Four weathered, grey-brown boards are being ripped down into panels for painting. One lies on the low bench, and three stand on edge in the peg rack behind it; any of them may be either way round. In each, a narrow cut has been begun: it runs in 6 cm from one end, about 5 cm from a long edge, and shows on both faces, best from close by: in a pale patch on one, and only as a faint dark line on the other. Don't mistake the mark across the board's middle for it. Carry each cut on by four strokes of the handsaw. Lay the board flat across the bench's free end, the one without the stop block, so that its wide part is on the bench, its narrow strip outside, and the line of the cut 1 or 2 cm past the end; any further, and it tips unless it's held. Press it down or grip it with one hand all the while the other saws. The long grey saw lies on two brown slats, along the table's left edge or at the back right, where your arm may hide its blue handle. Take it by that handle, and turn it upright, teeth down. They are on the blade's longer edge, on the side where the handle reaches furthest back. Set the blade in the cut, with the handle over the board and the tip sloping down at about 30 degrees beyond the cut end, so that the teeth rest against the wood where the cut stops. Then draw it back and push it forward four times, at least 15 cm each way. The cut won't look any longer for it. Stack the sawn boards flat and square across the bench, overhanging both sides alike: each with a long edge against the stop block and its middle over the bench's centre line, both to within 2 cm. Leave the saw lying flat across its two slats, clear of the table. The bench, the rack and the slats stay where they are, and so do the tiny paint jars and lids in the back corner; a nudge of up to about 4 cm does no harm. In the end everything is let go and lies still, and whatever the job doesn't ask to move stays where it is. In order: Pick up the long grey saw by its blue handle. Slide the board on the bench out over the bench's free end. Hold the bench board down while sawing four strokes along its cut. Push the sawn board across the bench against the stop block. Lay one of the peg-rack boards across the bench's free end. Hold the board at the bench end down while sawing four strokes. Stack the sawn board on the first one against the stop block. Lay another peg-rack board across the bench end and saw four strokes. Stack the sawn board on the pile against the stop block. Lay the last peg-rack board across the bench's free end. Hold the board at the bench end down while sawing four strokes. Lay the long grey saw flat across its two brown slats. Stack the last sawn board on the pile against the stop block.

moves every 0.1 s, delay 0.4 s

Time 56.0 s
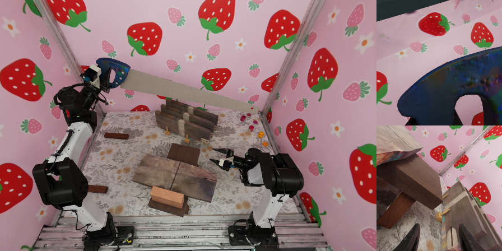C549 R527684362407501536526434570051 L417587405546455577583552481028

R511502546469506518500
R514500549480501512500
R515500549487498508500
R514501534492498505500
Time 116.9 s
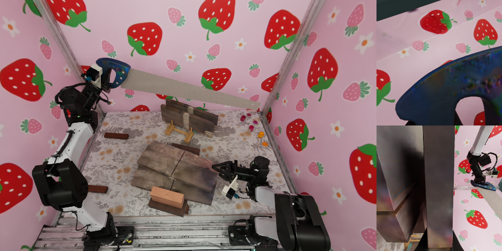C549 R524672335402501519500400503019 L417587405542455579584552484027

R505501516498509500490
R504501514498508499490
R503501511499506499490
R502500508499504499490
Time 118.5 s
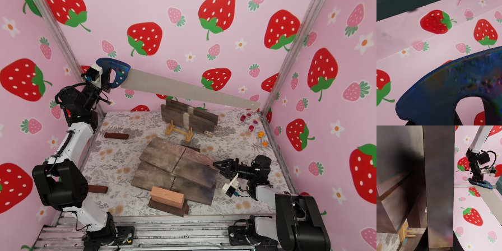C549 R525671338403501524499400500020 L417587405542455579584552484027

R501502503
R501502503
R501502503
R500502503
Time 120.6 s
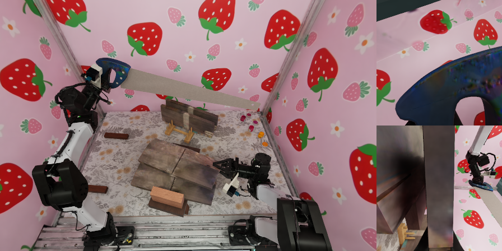C549 R525670338402502521498400501020 L417587405542455579584552484027

R498523486497493502490
R498520484497493502490
R498516483497494502490
R497512483496495501490
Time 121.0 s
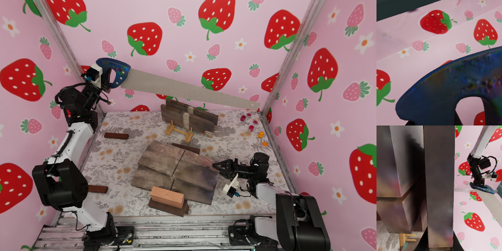C549 R525673338402502519497400499020 L417587405542455579584552484027

R497511483495495501490
R497512483494495501540
R497512483493495502540
R498511485493496502540
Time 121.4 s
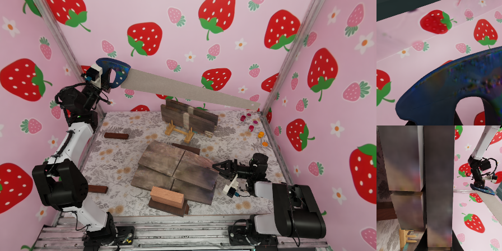C549 R525675338402502517498400497019 L417587405542455579584552484027

R499512492491499501512
R499511498490501500507
R500509503491502500500
R500508503492503500500
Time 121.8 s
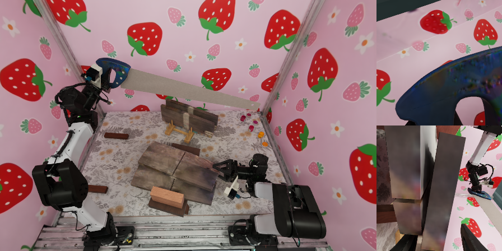C549 R525675335401500512499400493059 L417587405542455579584552484027

R500506504495503499500
R500504504497503499500
R506499519498506500500
R511495534501509500500
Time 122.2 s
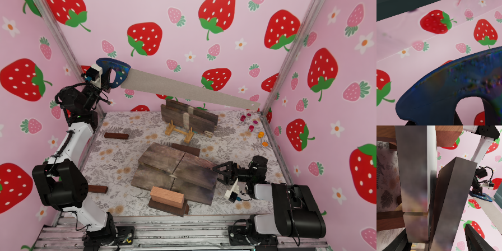C549 R524677333401500510500400497068 L417587405542455579584552484027

R514491548500510500500
R515486555501511500500
R510485554496508500500
R506490552489506500500
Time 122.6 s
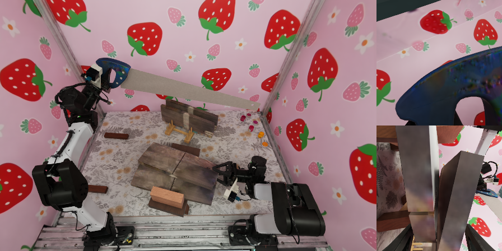C549 R524679335401501513499400505068 L417587405542455579584552484027

R499496547479503501496
R494502543470501501500
R487506535464499501494
R485507531462498500500
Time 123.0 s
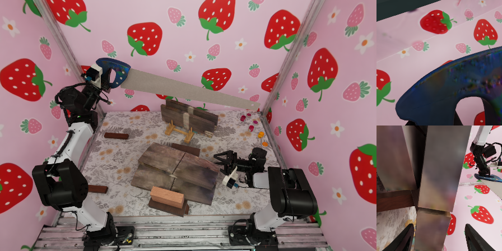C549 R527677350402502521500400508068 L417587405542455579584552484027

R484507525460498499500
R483507521459498499500
R482506515459498498495
R481505511459497497495
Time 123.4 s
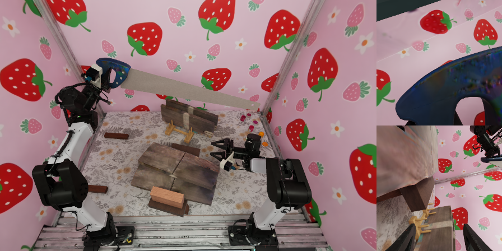C549 R525675364402507520500405532062 L417587405542455579584552484027

R481502506459497495494
R481500501459497495500
R481498494459496494500
R481498489459496493500
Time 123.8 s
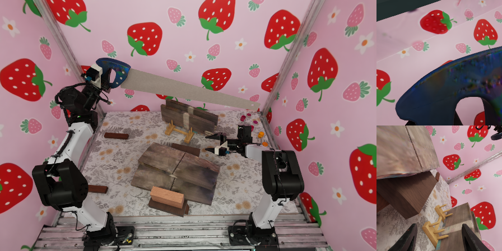C549 R519676372402514514497422563058 L417587405542455579584552484027

R482494485459496492495
R483492481459496491495
R481493479463496492495
R479495478466497492500
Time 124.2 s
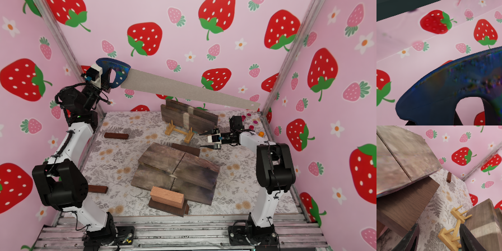C549 R512675375403523503491448585054 L417587405542455579584552484027

R474502481474498494500
R469506487481499496500
R465511495488500498500
R462516501493501499500
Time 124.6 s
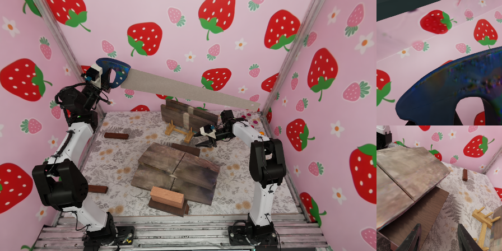C549 R505672372405530490483480596048 L417587405542455579584552484027

R474513504496502500500
R485507508
R496501509500502502500
R499501507
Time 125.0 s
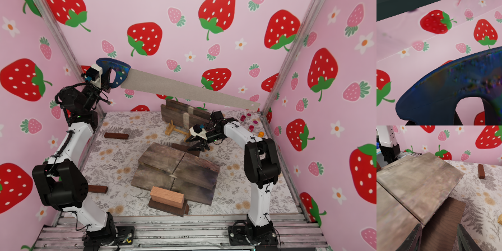C549 R495674366407533481479499598047 L417587405542455579584552484027

R500502505
R500501504
R500500503
hold
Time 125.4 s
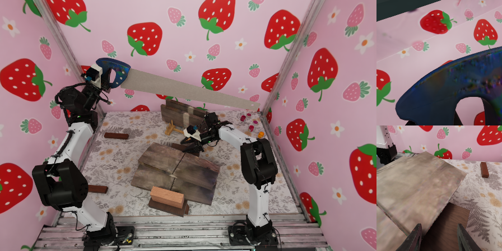C549 R490676367408533481481502598047 L417587405542455579584552484027

hold
hold
hold
hold
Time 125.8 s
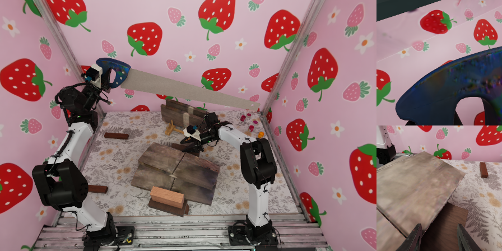C549 R490677367407533481481502598047 L417587405542455579584552484027

hold
R499499508501500498500
R498498517501500496500
R497497524502500495500
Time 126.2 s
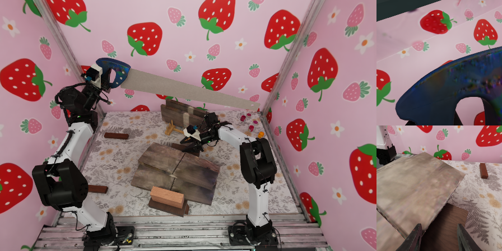C549 R490677367407532481481502598047 L417587405542455579584552484027

R498495525502501494500
R499502514501501493500
R499510505501501492500
R498510492500501493500
R497506486501500495500
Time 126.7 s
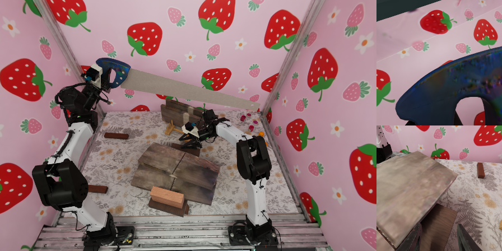C549 R488677373408534481480501598047 L417587405542455579584552484027

R495501479501500497500
R493490477
R491484475504500501500
R490482474503500503500
